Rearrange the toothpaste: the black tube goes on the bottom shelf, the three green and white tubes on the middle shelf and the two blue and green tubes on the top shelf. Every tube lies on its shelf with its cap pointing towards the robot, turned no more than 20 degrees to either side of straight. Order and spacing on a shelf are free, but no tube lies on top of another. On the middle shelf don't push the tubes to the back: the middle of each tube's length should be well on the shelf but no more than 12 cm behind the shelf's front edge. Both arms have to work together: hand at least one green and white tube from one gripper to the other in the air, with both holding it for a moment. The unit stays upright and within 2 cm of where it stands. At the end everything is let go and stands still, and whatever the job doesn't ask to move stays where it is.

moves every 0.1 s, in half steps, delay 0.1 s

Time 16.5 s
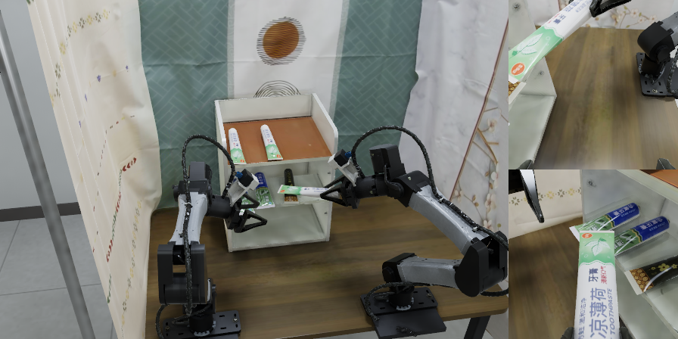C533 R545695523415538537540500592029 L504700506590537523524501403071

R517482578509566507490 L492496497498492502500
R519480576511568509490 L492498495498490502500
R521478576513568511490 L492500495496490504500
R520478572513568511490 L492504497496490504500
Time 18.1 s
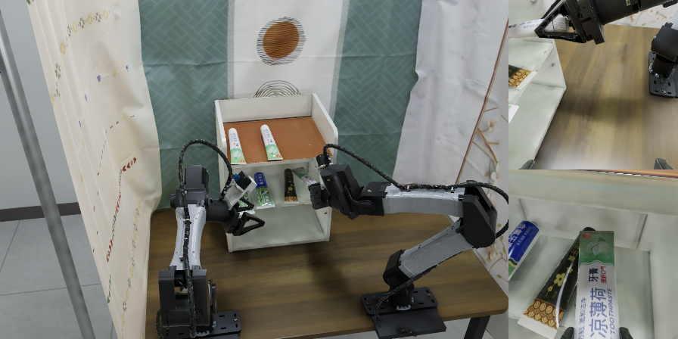C533 R542705543470535589594497533029 L502699503586539533536501407071

R513502515507526507490 L494506499498496502500
R511502513507524507490 L496506500496496502500
R511504513507524507490 L496506500496496502500
R511506511508522505490 L496506500
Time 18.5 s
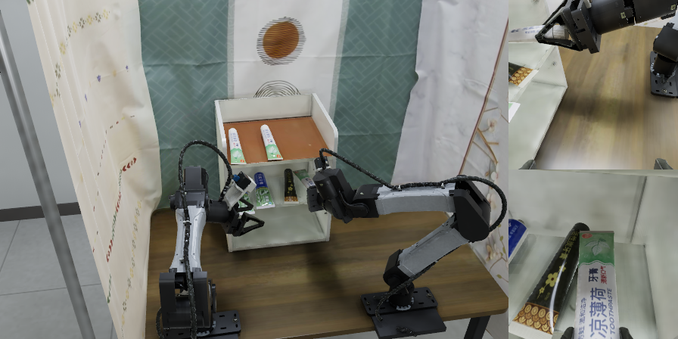C533 R542708544476534591597498526029 L501699503585539534537501407071

R511506511508520503490 L496506500
R511504509508518503490 L496504500
R511500509508516503490 L498504500
R509500509508516503490 L498502500500498502500
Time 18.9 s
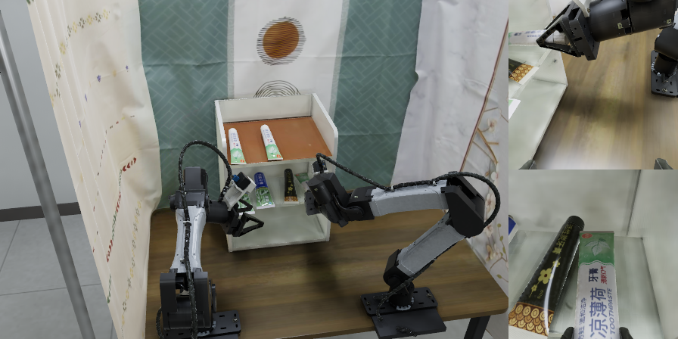C533 R541712545481534592598498521029 L501700503585540535538500407071

R509502509508516501490
R509500507506514501490
R512496505506512501490
R514488505508512503490
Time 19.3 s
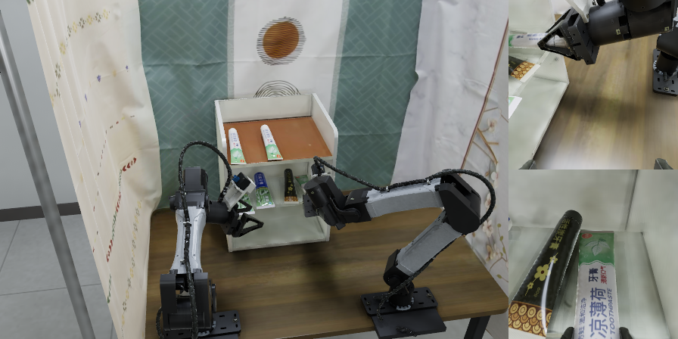C533 R541714545482535592598498520029 L501700503584541535538501408071

R514488505508512501490
R512488505508510501490
R512488505508510501490
R510490505506508501490
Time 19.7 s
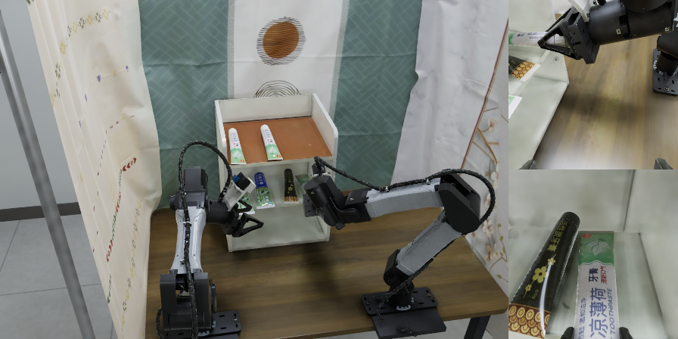C533 R542713546484533593599498517029 L501700503584541535539500408071

R508494503504506500490
R504498502
hold
hold
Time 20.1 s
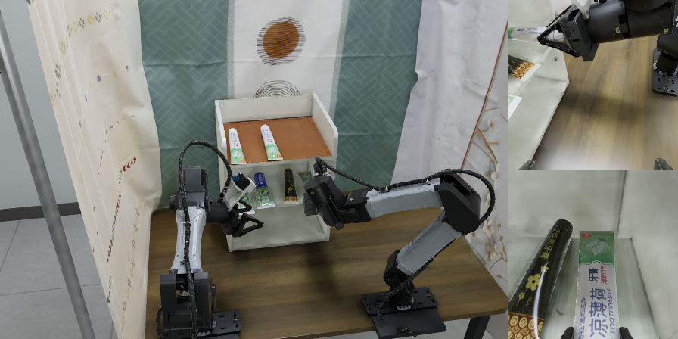C533 R543712546487531594599498515029 L501700503584541535539500408071

hold
hold
R495508512496498498490
R490514525494496497490
R489520529494496495490
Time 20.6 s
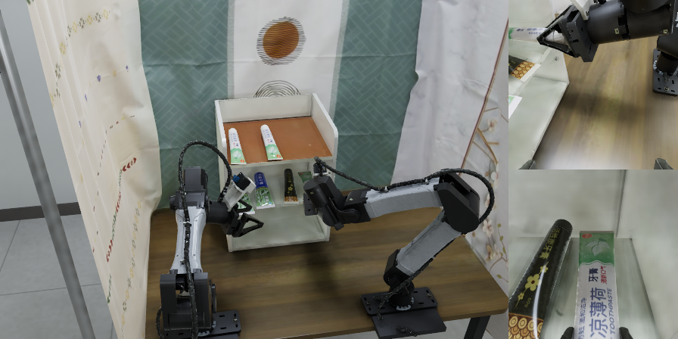C533 R542713547487532594599498514029 L501700503584541535539500408071

R494520526494496495490
R491510513496494498490
R491504507498494500490
R494502503498494500523
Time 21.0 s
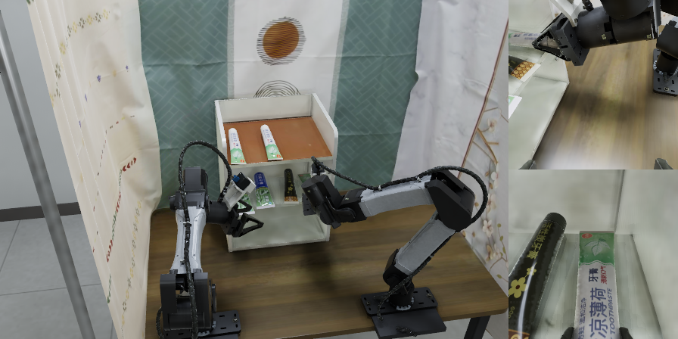C533 R542716550488534593599497514029 L501700503584541535539500408071

R496502502498494498523
R496502502498496498520
R496504502498496496500
R498504500
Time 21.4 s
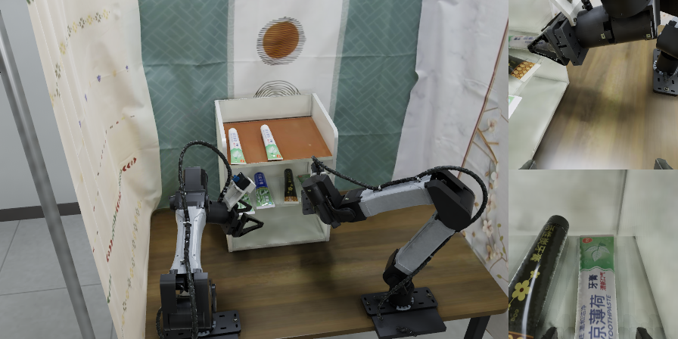C533 R542715550487534593599497514050 L501700503584541535539500408071

R498504500
R516504475497504494500
R536504451495510490500
R541502449495512492500
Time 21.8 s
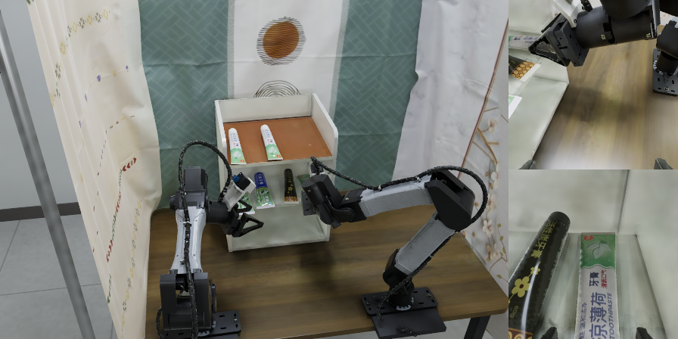C533 R543717547487536592599494516050 L501700503584541535539500408071

R542488454499514494500
R540482461502516496500 L498500500
R527462448505514507500 L492500503502498500500
R514444435509512517500 L487500507504496500500
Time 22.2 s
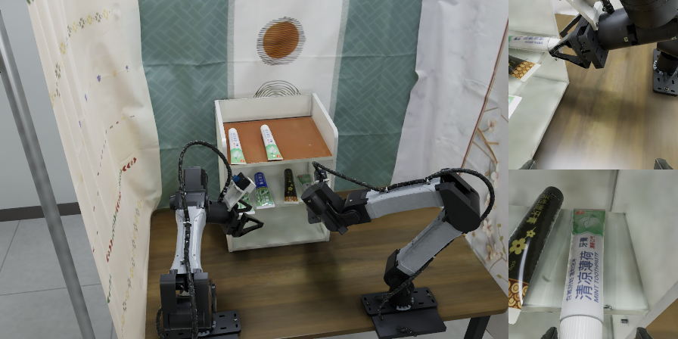C533 R545717540490538592599491514050 L500700503584541536539500408071

R515444447508512519500 L487498507
R495456467507514511518 L480496518502492498500
R473472484506512503518 L469496529500486498500
R455476488506508499509 L467492535498484496500
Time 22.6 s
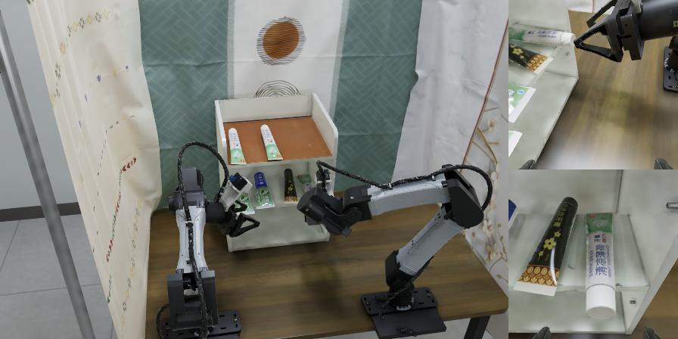C533 R541711533489537592599498513067 L496701507580542543547502412071

R465482491506506501500 L476492526500490496500
R482480496508508503500 L487490515
R490480499508510503500 L489488509504500496500
R488482499508510503500 L489488509504498496500
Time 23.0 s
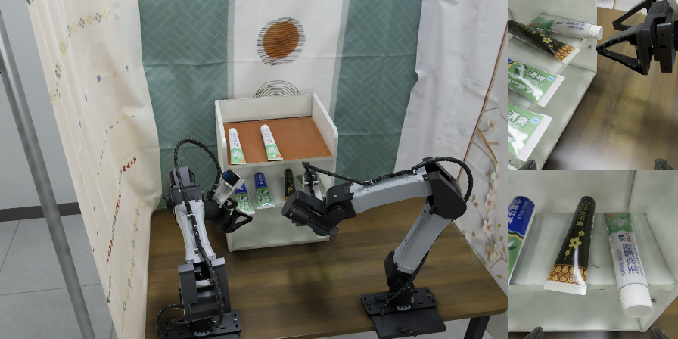C533 R535711532490537592599497512068 L492701511576543548553501415071

R486484499508510503500 L489490509
R486484499508508503500 L491490509503498494500
R486484501508508501500 L489490511503498494500
R486484501508508501500 L489488509503498494500
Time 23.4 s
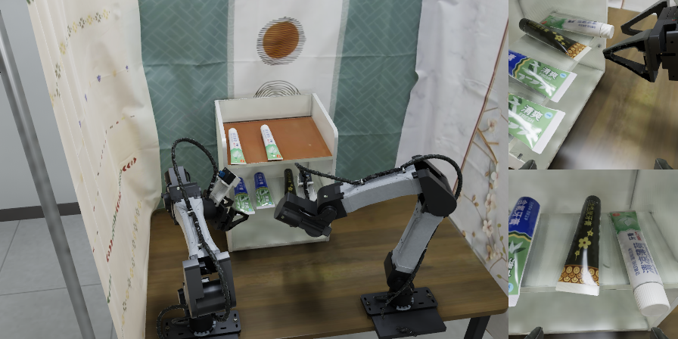C533 R531712532492537592600498510068 L489701513575543551556501417071

R486486503508508501500 L487488511502498496500
R486486505506508501500 L489488511502498496500
R489488509506510501500 L489490509503498494500
R493488511506510501500 L489490507503498494500
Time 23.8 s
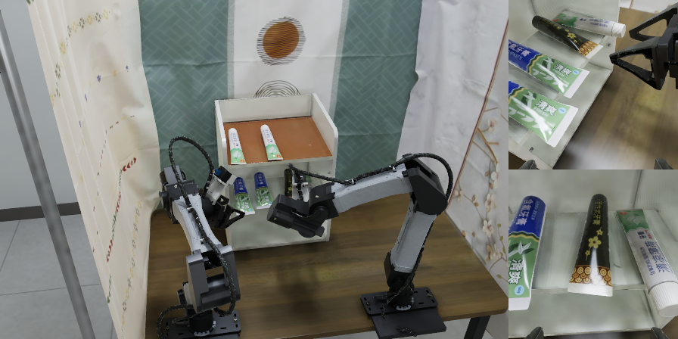C533 R527713532493538592600499508068 L486701515572543554559501419071

R497490512506510499500 L491490507503498494500
R503492516506510499500 L493490507
R504490518506510499500 L495488506503500494500
R504492518506510499500 L493488505
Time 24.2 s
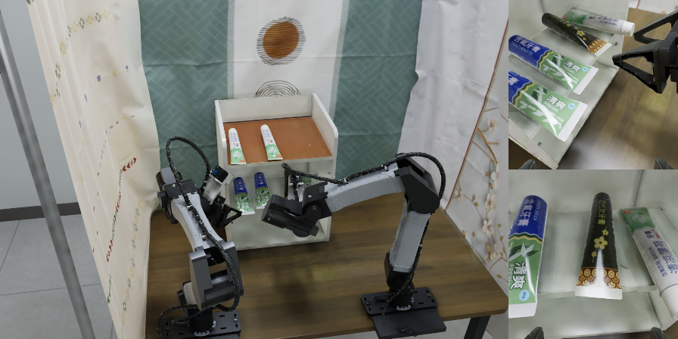C533 R527714534497538592600498504068 L484701516571543556562500421071

R501488514506508501500 L498488504
R499486508506506501500 L502488502502502496500
R502484504508504501500 L504490500502504496500
R502482502508504501500 L504488498504504496500
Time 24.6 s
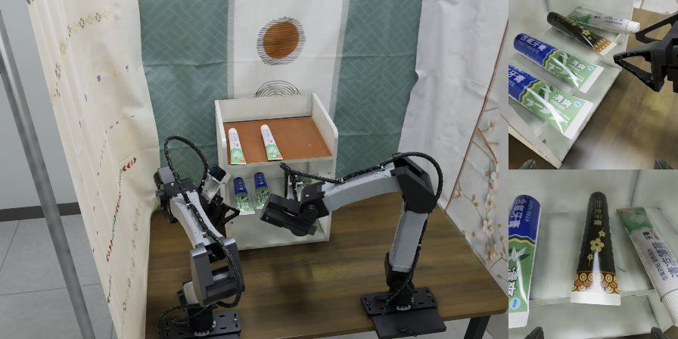C533 R526715535498538592600497503068 L483701517570543556562500422071

R502484502506504501500 L504488498504502496500
R504484502506504499500 L506490499503502494500
R504486502506504499500 L504490498
R506490503506504499500 L504492500
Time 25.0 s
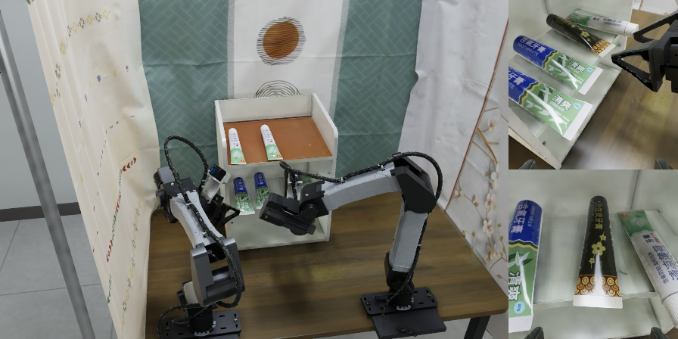C533 R526713536499536593600498502068 L484700516571542556562501421071

R504496500 L502494500
hold
hold
hold
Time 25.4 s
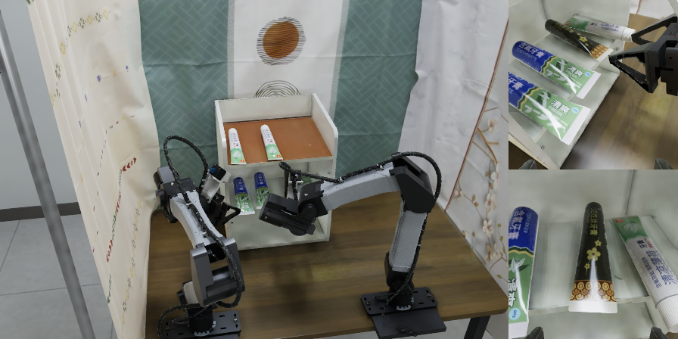C533 R527713536500535594600498500068 L484700516572541556561500421071

hold
hold
R490502517500496502491
R481502536500494504491
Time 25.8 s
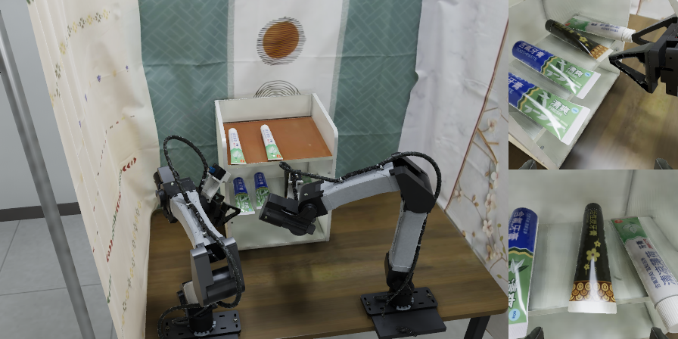C533 R527712536500535594600498501064 L484700516572541556561500421071

R483508551500494502494
R491514553498494502500
R494520546496494502500
R492520541496494504500
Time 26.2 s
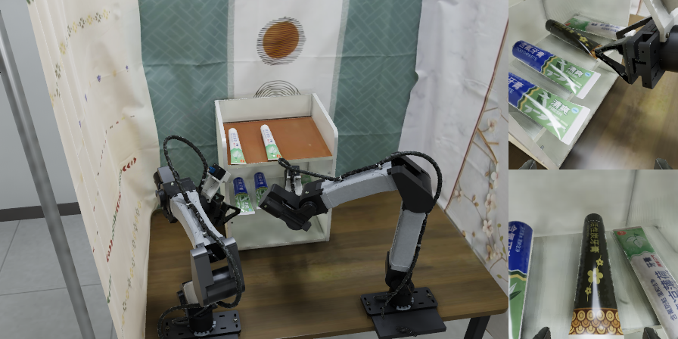C533 R527714545502533594600498498059 L484700516572541556562500421071

R491524529496492504500
R490534521496492502500
R493544513496492500500
R495548512494494495500
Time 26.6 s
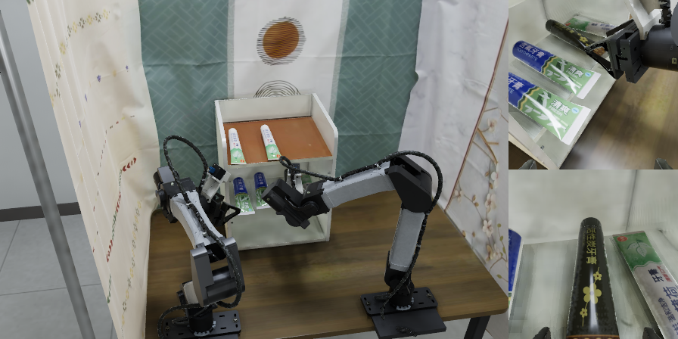C533 R527717549502533594600499498059 L484700516572540556562500421071

R497540508494494497500
R496526504494494499500
R494518499496492500460
R496518500494492499460
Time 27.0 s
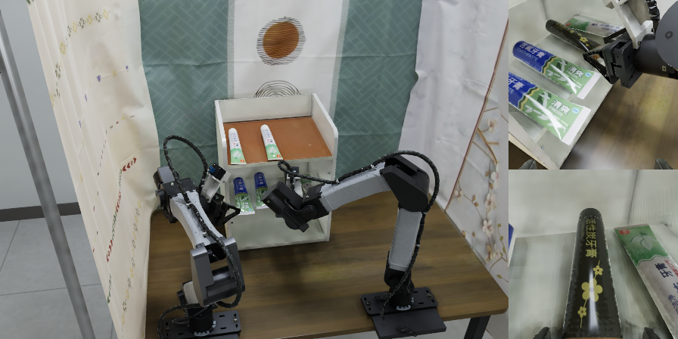C533 R527719550502533594600499498039 L484700516572540556562500421071

R496518500494494499461
R498518498494494497462
R498518498494494497462
R498518498494494497462
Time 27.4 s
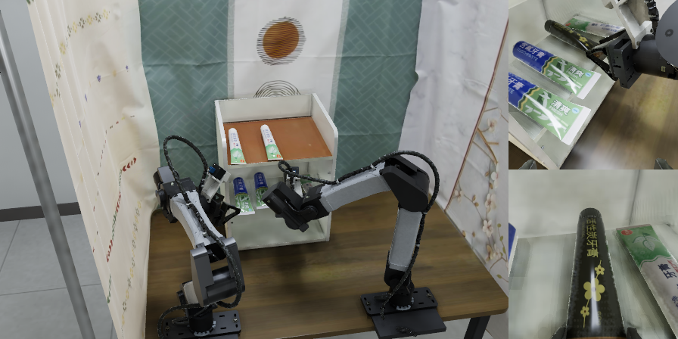C533 R526719551501533594600500498039 L484700516572540556562500421071

R501496486494494495490
R502474476494496495490
R497470468493488493490 L502500500500502502500
R487470467493482493490 L506500499502504502500
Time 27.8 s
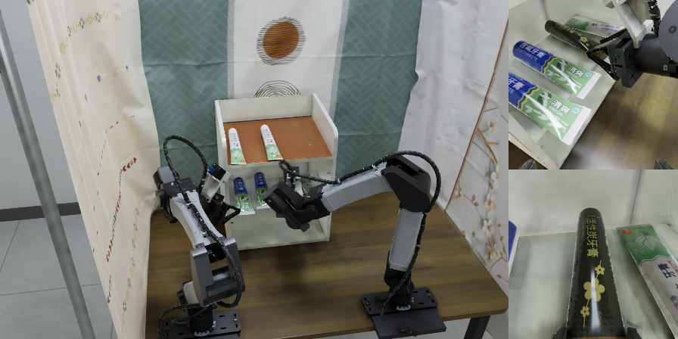C533 R527718549500535594600497501039 L484700516572540556562500421071

R483460462494470497490 L512502497502510502500
R482450458494460499490 L518504496502512500500
R490440455496452504490 L525504494500518500500
R496432457497450506490 L527506494500520500500
